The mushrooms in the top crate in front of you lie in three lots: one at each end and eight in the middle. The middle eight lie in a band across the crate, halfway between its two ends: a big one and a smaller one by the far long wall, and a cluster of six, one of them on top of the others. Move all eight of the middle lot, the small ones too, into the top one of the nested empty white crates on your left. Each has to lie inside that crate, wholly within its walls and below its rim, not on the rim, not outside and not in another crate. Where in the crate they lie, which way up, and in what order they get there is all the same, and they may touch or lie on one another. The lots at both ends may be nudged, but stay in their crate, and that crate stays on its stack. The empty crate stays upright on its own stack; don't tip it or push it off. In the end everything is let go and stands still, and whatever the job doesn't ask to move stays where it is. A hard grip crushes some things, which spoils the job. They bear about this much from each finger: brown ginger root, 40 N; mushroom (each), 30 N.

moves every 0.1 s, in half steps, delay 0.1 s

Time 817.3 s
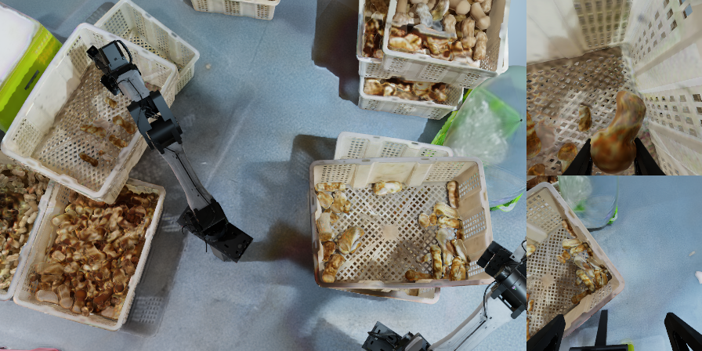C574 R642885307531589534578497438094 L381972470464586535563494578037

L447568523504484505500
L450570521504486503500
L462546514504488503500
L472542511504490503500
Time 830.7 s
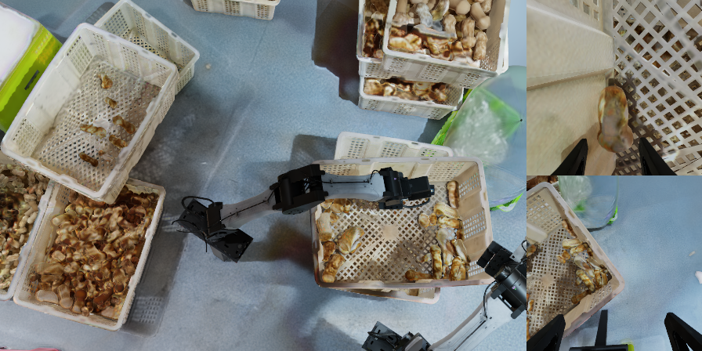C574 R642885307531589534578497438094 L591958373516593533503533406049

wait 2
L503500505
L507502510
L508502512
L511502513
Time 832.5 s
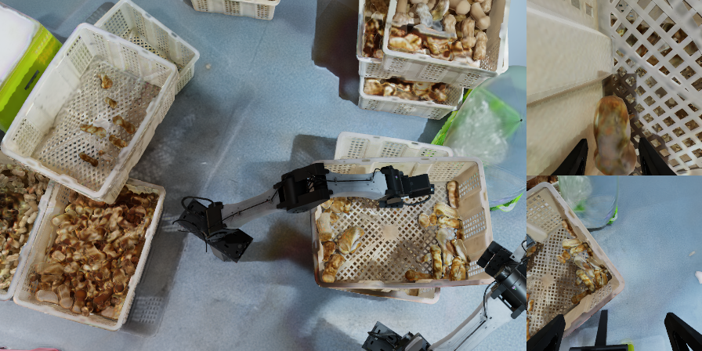C574 R642885307531589534578497438094 L592964375515594532502532405049

L507516510
L505516511
L505518511
L503520512
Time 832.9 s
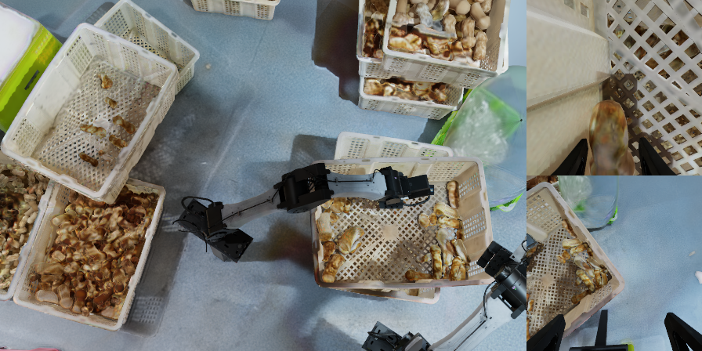C574 R642885307531589534578497438094 L593966375516594531502531405048

L503516512
L502512513
L502510513
L501510511504498500495
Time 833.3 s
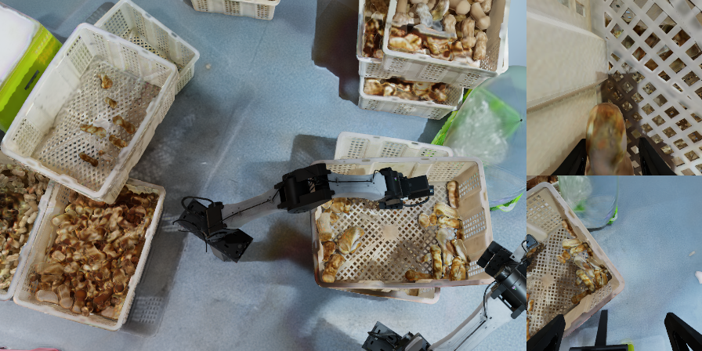C574 R642885307531589534578497438094 L593967375516594531502531405048

L501510511504498500495
L501510511504498500495
L502510508503498501495
L501510506
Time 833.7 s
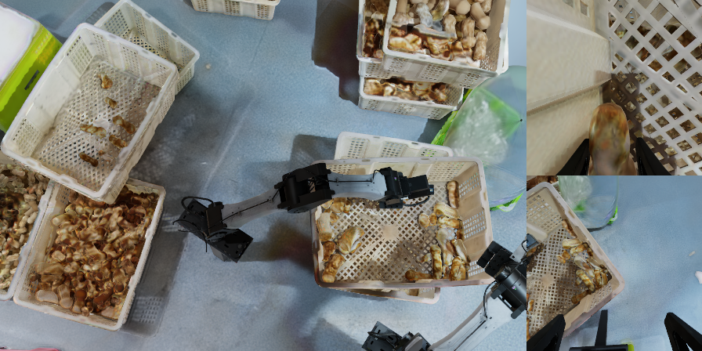C574 R642885307531589534578497438094 L593967376517593533503533406041

L500510504
L499510503
L499510503
L499510503
L499510503501500502495
L499510503501500502495
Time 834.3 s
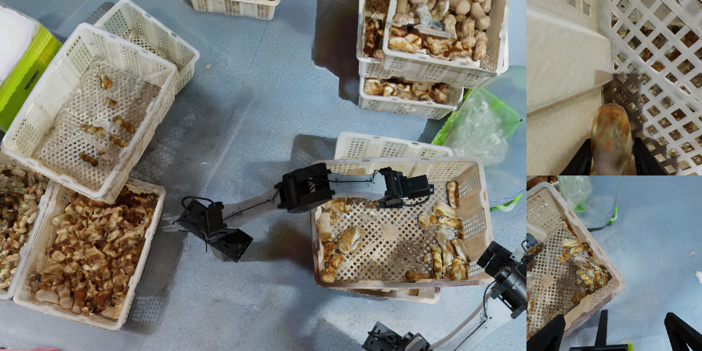C574 R642885307531589534578497438094 L593967376517593534503534406037

L500510500498500501495
L499510498
L499510498
L499510498
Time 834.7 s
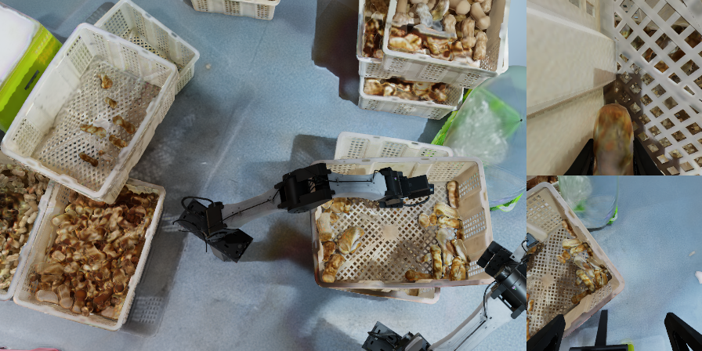C574 R642885307531589534578497438094 L593967377516593534504534406035

L499510498498500501495
L499510498498500501508
L499510498
L499510498
L499510498
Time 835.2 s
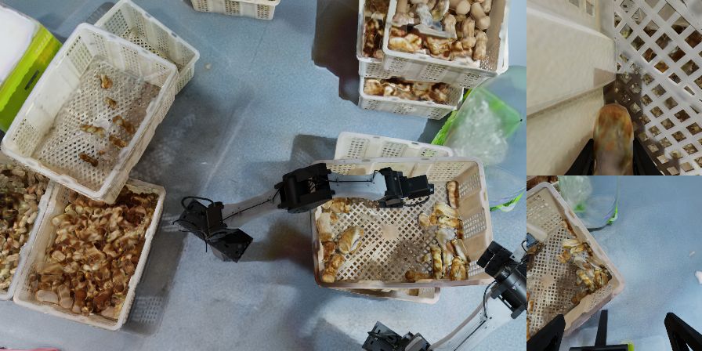C574 R642885307531589534578497438094 L593967377516593534504534406034

L499510498
L499510498
L499510498
L499510498
L499510498
L499510498
L499510498
L499510498
L502502490498500501507
L504496480
L505488473
L507478468
L507460463
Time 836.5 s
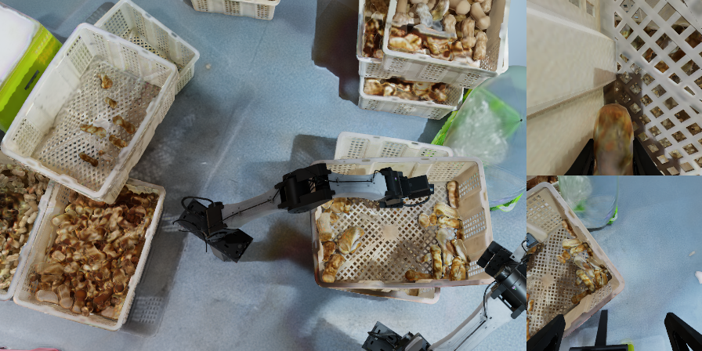C574 R642885307531589534578497438094 L593967377516592535504535406034

L508440456
L503414454
L498390459496498497500
L484376470496494495500
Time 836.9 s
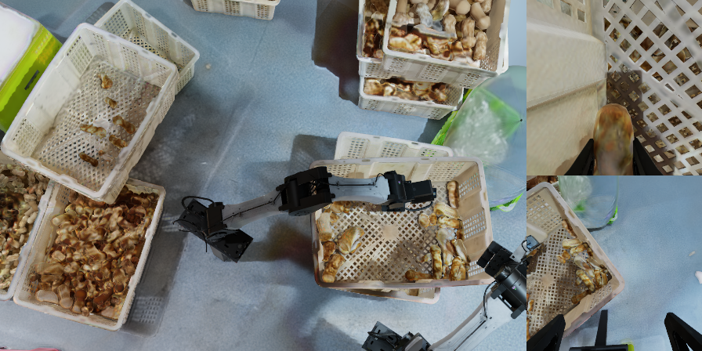C574 R642885307531589534578497438094 L593963372513593534502534406034

L474360477497490493500
L462348481496488491500
L474360483498490487500
L472358482498488486500
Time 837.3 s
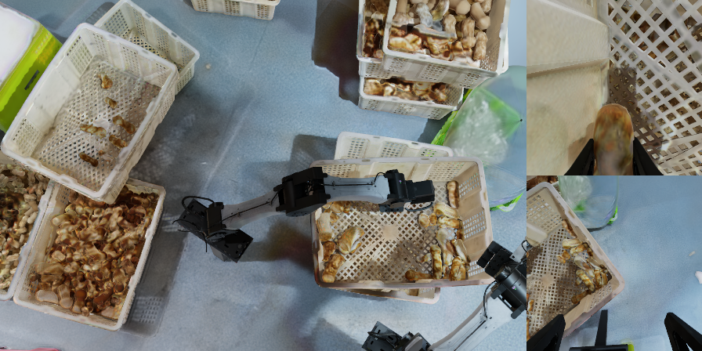C574 R642885307531589534578497438094 L589956371509594534505533406034

L460364486498484486500
L445364486497478488500
L432362492497474488500
L421368498497470488500
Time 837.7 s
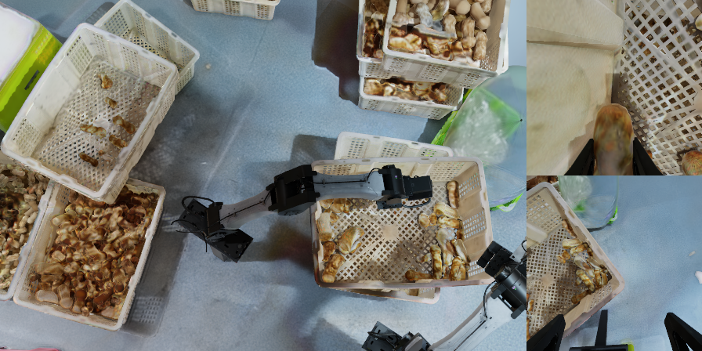C574 R642885307531589534578497438094 L583942371508594533514532406034

L410382503497468490500
L405394510497468493500
L402402518497466493500
L403404520497466490500
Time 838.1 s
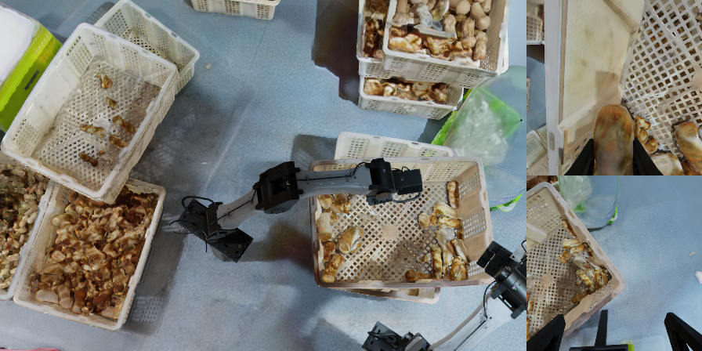C574 R642885307531589534578497438094 L572933373505594533527531409034

L401410521497468490500
L402412518497468490500
L401418521497468490500
L401424521497468490500
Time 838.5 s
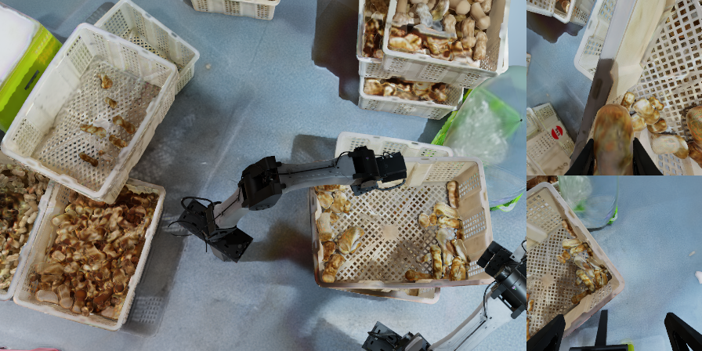C574 R642885307531589534578497438094 L559926378500595533542529414034

L399432520497470490500
L399436520497470490500
L400440519497470488500
L401446521495470489500
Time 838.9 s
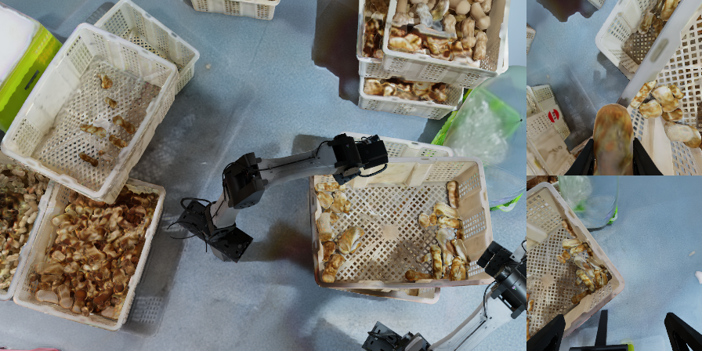C574 R642885307531589534578497438094 L545922384496595532555528422034

L403450520495472489500
L403454520497472488500
L405458519497472490500
L405460519497472490500
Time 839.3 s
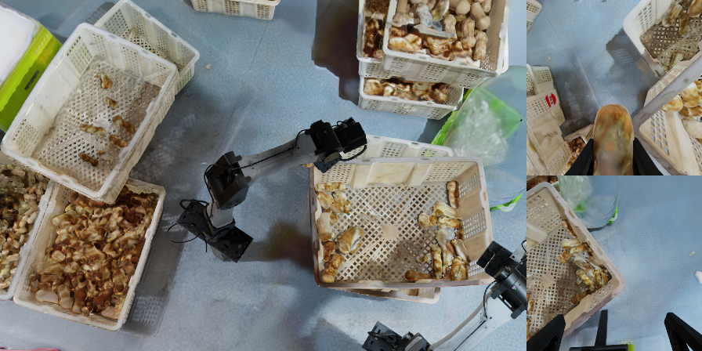C574 R642885307531589534578497438094 L532920390493595529566526430034

L407464520497474490500
L407470518497474490500
L410472516499476489500
L414472519500476487500
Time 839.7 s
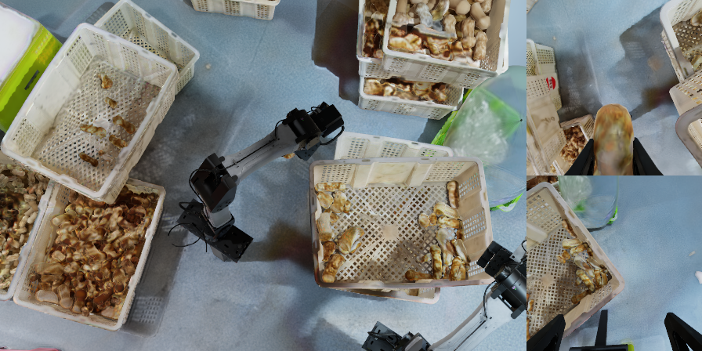C574 R642885307531589534578497438094 L516919398489596526579524444034

L417474522500478487500
L420476523501480488500
L424478521501482488500
L426478522503482488500
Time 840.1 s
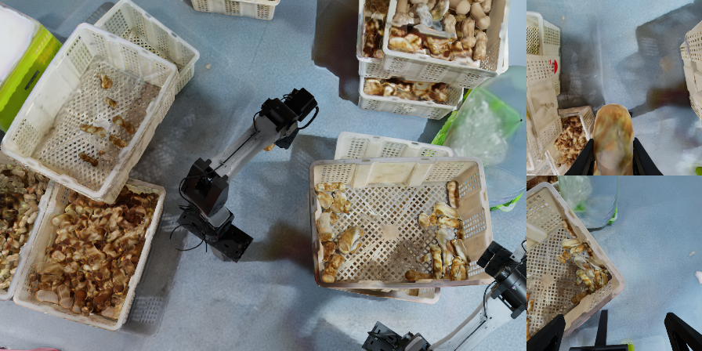C574 R642885307531589534578497438094 L502920404486597522587522457034

L426478522503482488500
L427478524506482488500
L430480525506482488500
L432480524506482488500
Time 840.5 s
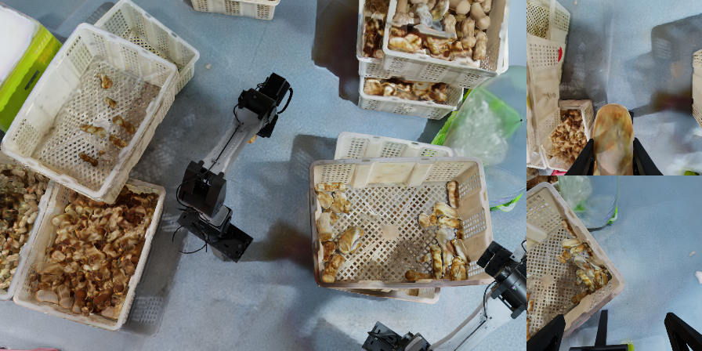C574 R642885307531589534578497438094 L488922411485597518594520471034

L432478526507482488500
L433480527506482490500
L436484528506482490500
L437488530505482491500
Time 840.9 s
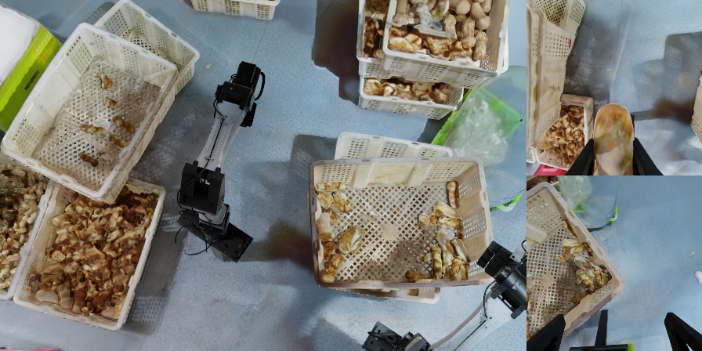C574 R642885307531589534578497438094 L474922417484597517597518486034

L439490534505482491500
L440486537506482490500
L441478544511482490500
L441474548514482491500
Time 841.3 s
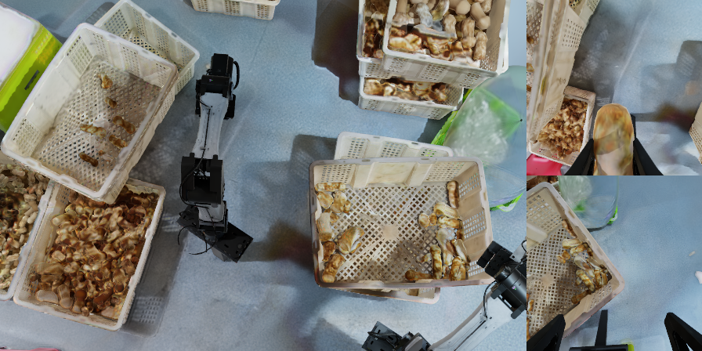C574 R642885307531589534578497438094 L462926421484598512599516498034

L439474549514482491500
L441478548512480492500
L441480548512480492500
L441480548512480492500
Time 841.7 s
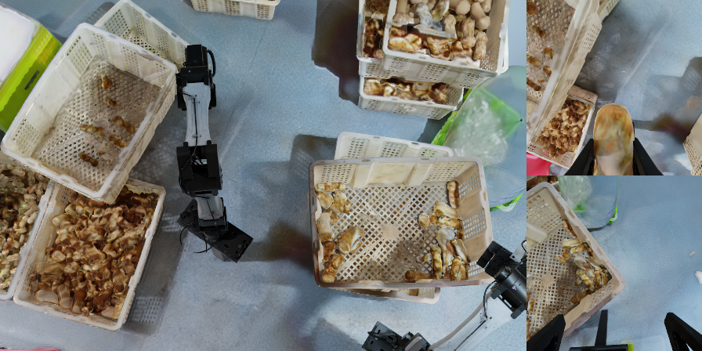C574 R642885307531589534578497438094 L448929429485598510598514514034

L439480549513480494500
L439480549513478494500
L439484549513478494500
L439484549513476494500
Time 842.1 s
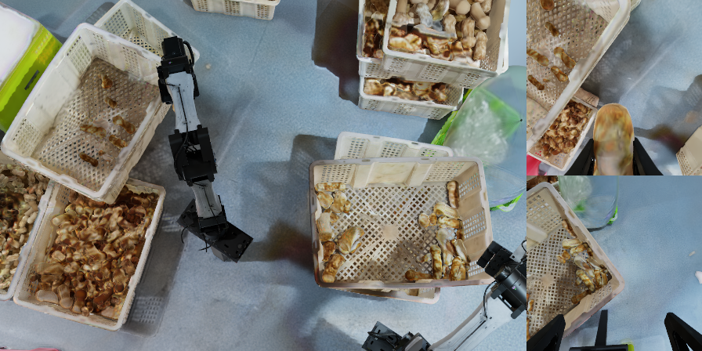C574 R642885307531589534578497438094 L435932435485599509596512527034

L439486549513476494500
L441488548513474494500
L441490548513474494500
L443492547513472494500
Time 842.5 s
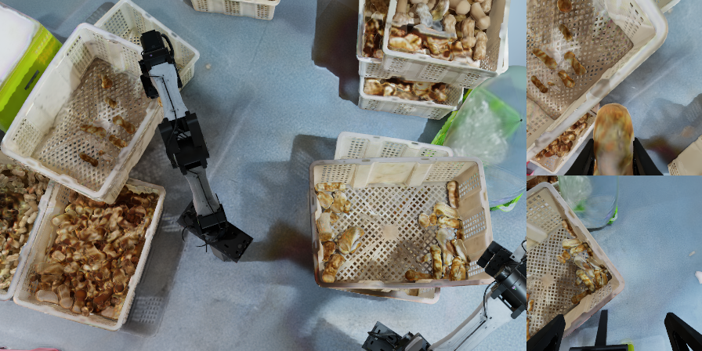C574 R642885307531589534578497438094 L424936441486599507592511538034

L444496549513472496500
L445498548513472496500
L447502547513472496500
L447506547513470496500
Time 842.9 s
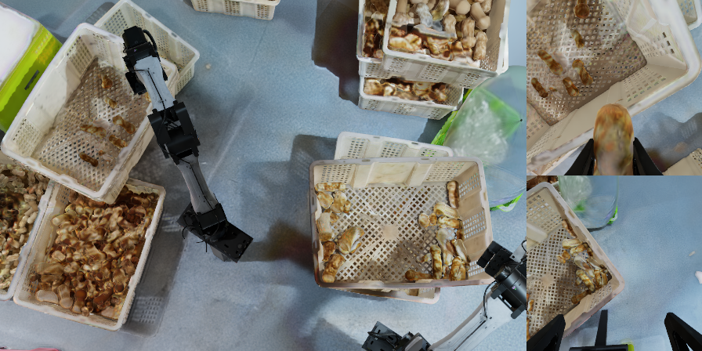C574 R642885307531589534578497438094 L412944448486599507585509552034

L450512544512470497500
L454516542512470497500
L462524540512470497500
L465528539512470497500
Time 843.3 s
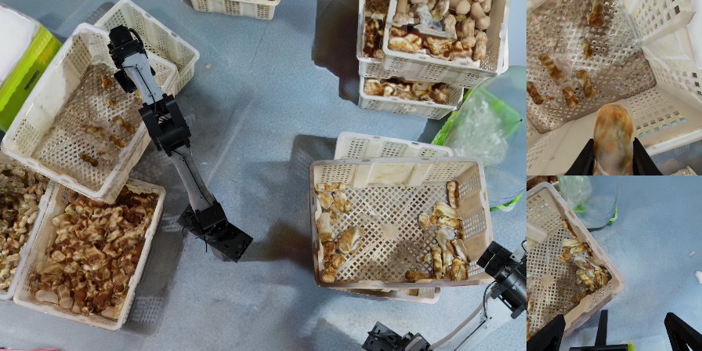C574 R642885307531589534578497438094 L402953453486599505576507564034

L471532536513470498500
L474534534514468498500
L480538532514470498500
L481538534515472499500
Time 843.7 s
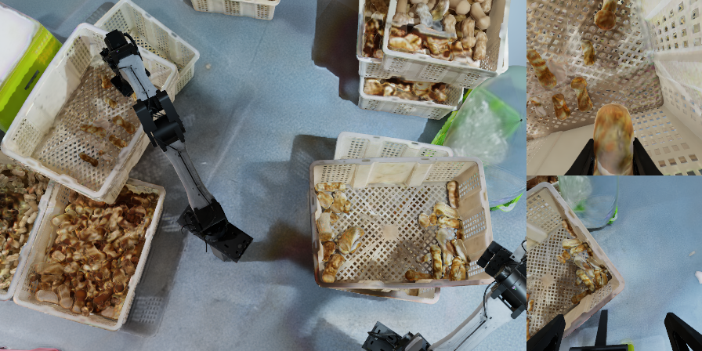C574 R642885307531589534578497438094 L398966455487599504567506574034

L485540534514476502500
L487542533514480502500
L492546530513484500500
L494550525511486499500
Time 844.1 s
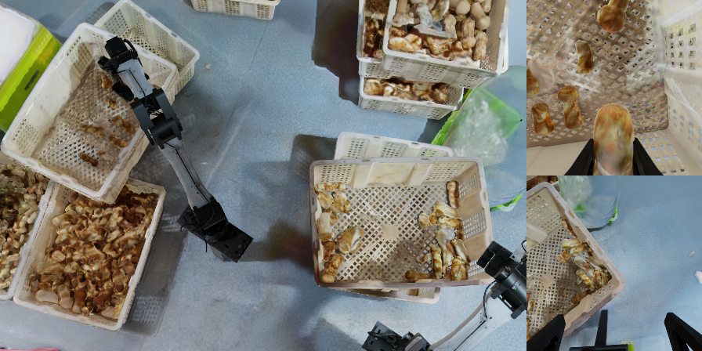C574 R642885307531589534578497438094 L395978458486599506559503581034

L500530518508490498500
L501524515508492498500
L501514517509496500500
L501512517509496500500
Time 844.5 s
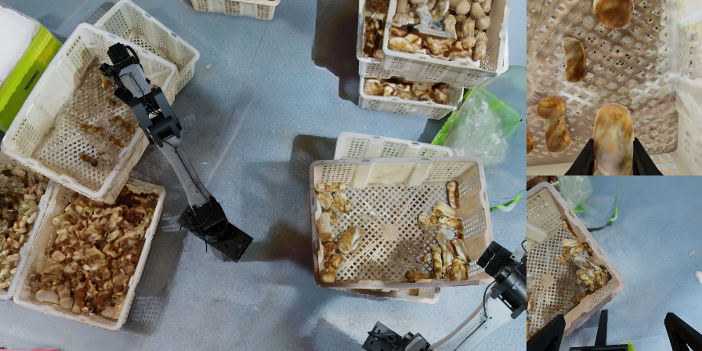C574 R642885307531589534578497438094 L394988458486599506556503583034

L502514514506498499500
L503504512
L505498511
L504492513505498497500
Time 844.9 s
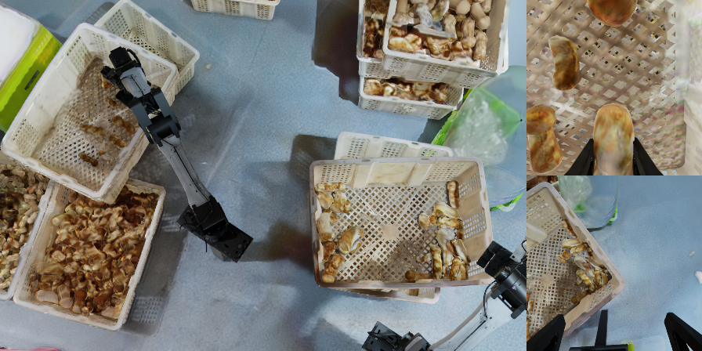C574 R642885307531589534578497438094 L394993458486599507556502583034

L504492513506498499500
L505496511
L505496511
L505494511
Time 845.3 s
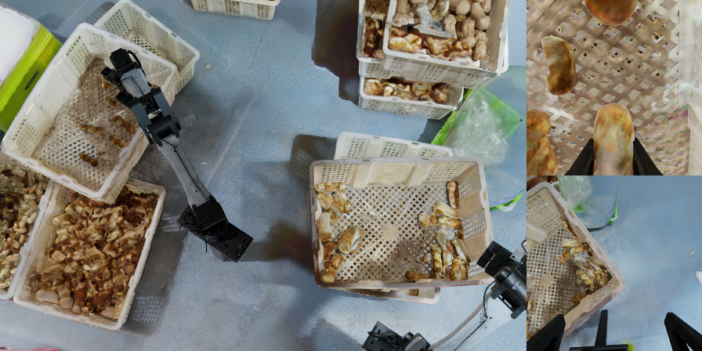C574 R642885307531589534578497438094 L394995459485599508556502583034

L507492510
L505486511
L505484511
L507482510
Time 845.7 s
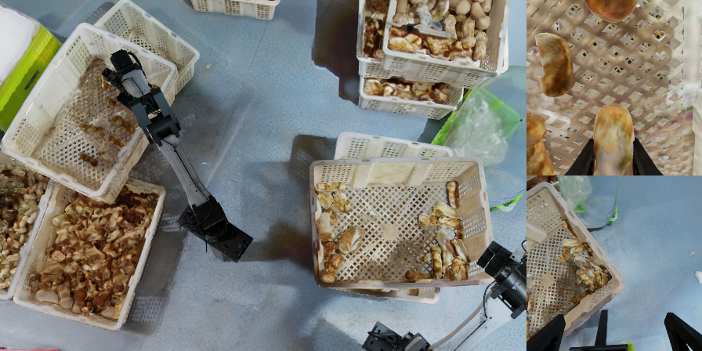C574 R642885307531589534578497438094 L394997459486599508556502583034

L507482510
L507482510
L505482511
L505482511
L504482509
L502484508
L501484506
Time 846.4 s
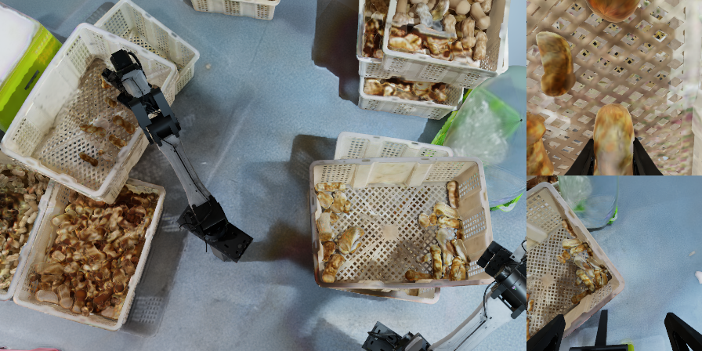C574 R642885307531589534578497438094 L394997459486599508555501584034

L499484507
L499484507
L497484508
L497484508
L497484508
L497486508
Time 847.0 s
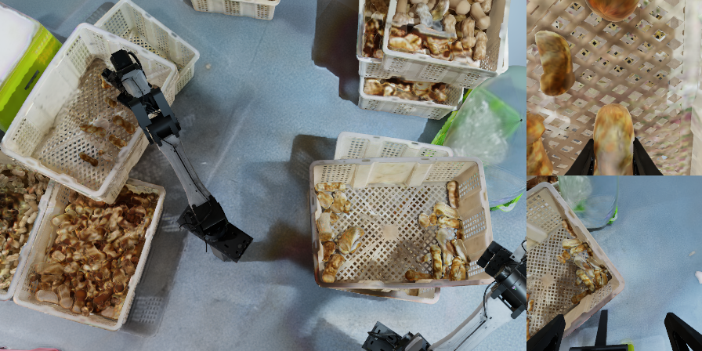C574 R642885307531589534578497438094 L395996459487599508555501584034

L495486507
L495486507
L494488505
L495488504
L497492504
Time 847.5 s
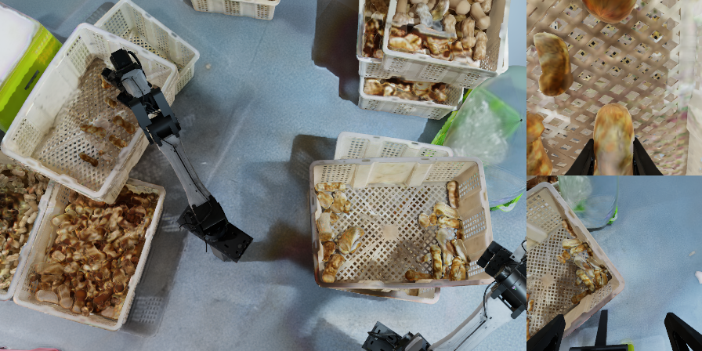C574 R642885307531589534578497438094 L394995460487599509555500584034

L499496503
hold
L501504497
L501504497
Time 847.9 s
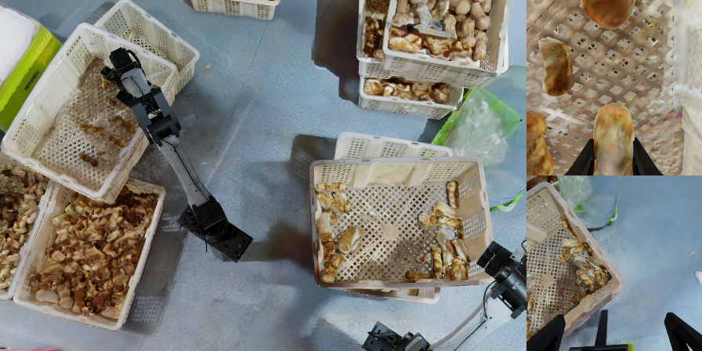C574 R642885307531589534578497438094 L394994460486599509555500584034

L501504497497500499516
L501504497497500499516
L501504497499500498510
L502510495
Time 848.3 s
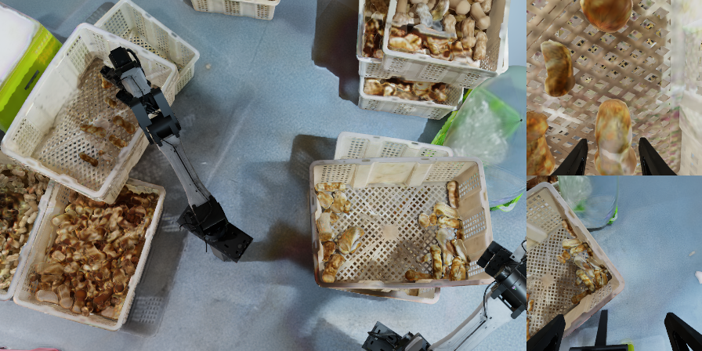C574 R642885307531589534578497438094 L394993461486599510555499584049

L504512494
L504512494
L503496492
L503482492
L504456494
L503430496
L502408499
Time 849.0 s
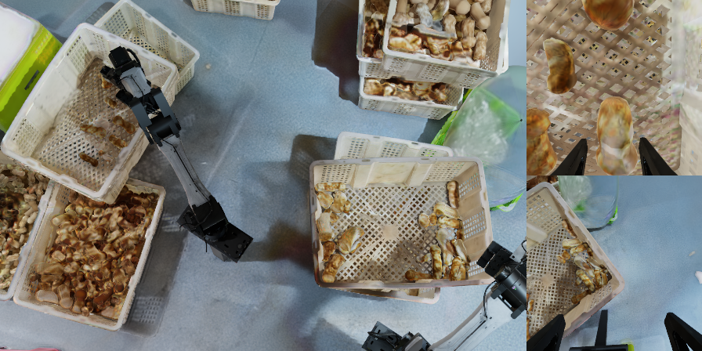C574 R642885307531589534578497438094 L395991459487599508555501584049

L500400500
L501400497
L502406495
L506410490
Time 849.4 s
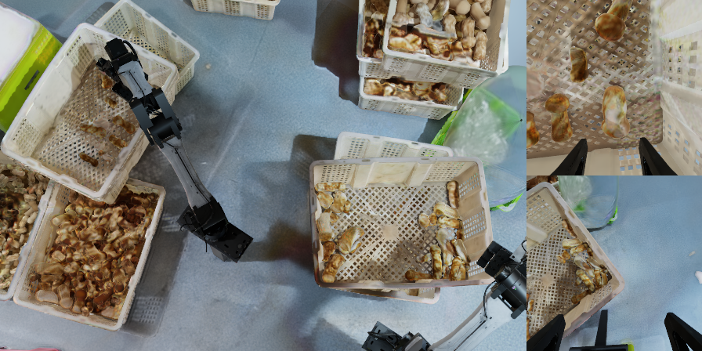C574 R642885307531589534578497438094 L394976460486599509555500584049

L507410488
L508408485
L508406485
L510406484
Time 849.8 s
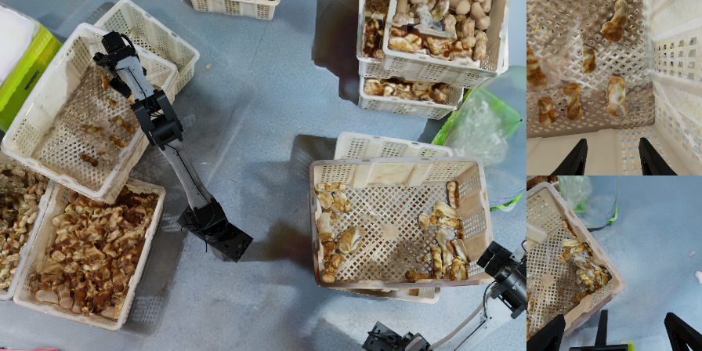C574 R642885307531589534578497438094 L395966458486599509555500584049

L511408481
L509426482
L507442486
L505464491
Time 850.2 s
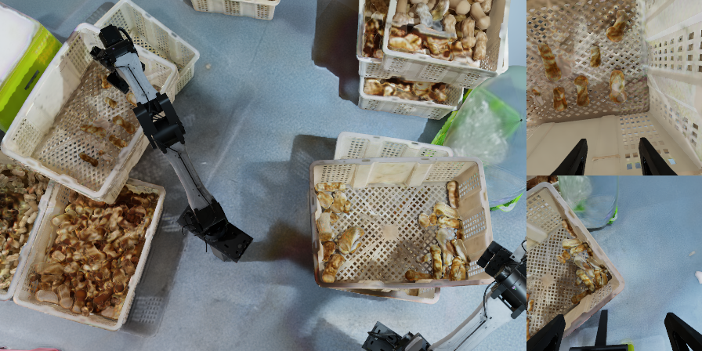C574 R642885307531589534578497438094 L397952456486599509555500584049

L503480496
L501486497
L500486500
L499486503
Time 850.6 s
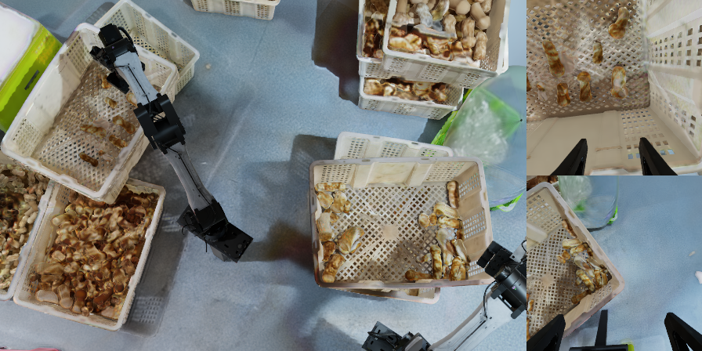C574 R642885307531589534578497438094 L397952455487599508555500584049

L498486505
L497486504
L497488504
L499492503
hold
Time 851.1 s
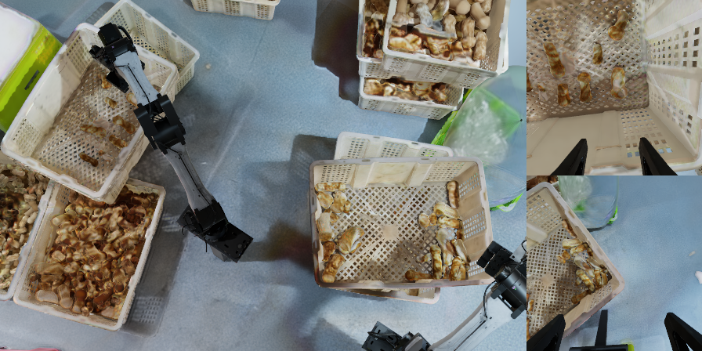C574 R642885307531589534578497438094 L397950455486599509555500584049

hold
hold
hold
hold
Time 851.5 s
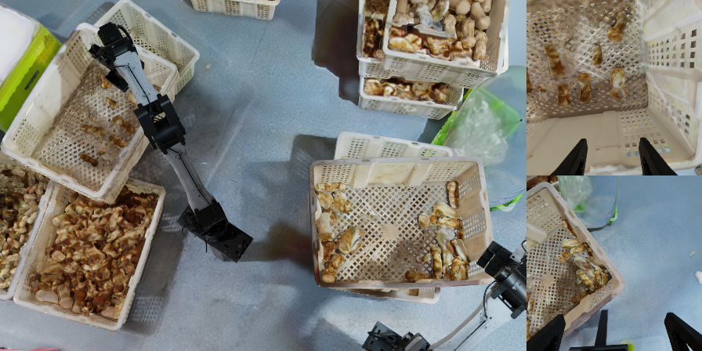C574 R642885307531589534578497438094 L397949455486599509555500584049

hold
hold
hold
hold
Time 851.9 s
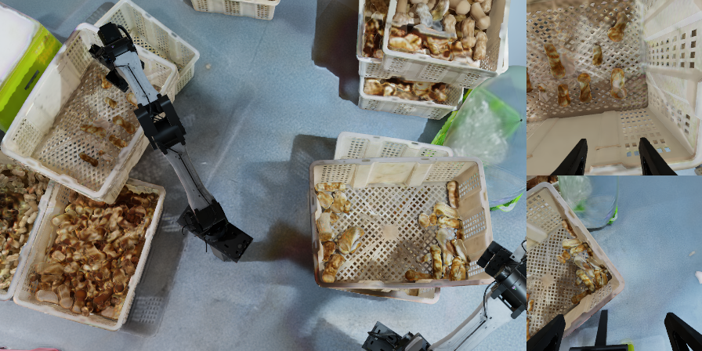C574 R642885307531589534578497438094 L397949455486599509555500584049

hold
hold
hold
hold
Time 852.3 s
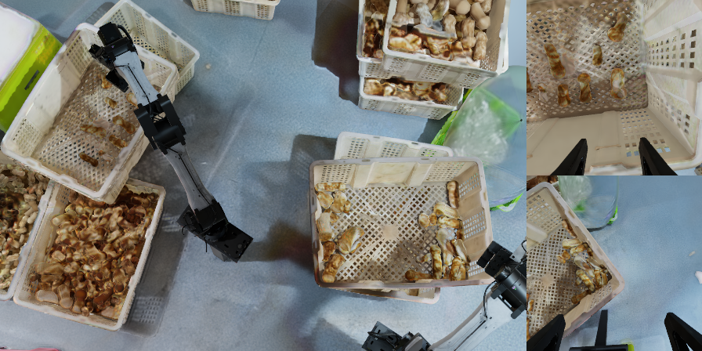C574 R642885307531589534578497438094 L397949455486599509555500584049

hold
hold
hold
hold
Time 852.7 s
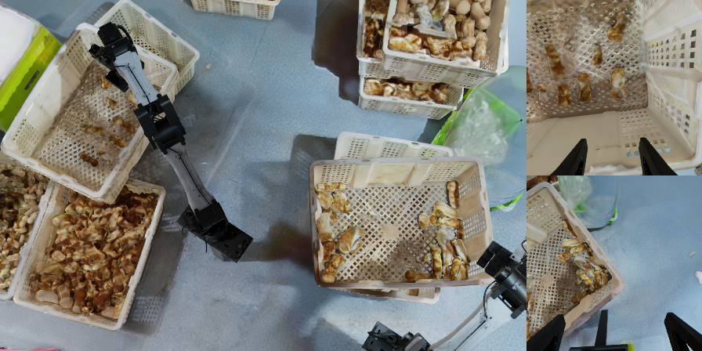C574 R642885307531589534578497438094 L397949455486599509555500584049

done
